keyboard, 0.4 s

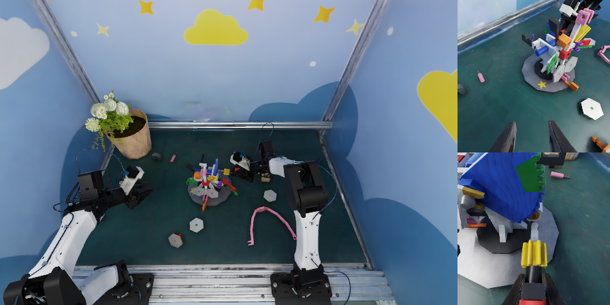R 26 821 557, -85 51 15, 16 -1 99, 16. L -296 701 409, 64 47 61, 69 0 -73, 35. Camera 889, 0 77 63, 100 0 0

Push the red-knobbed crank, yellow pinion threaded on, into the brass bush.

R> a1 r1 x16 L> x1
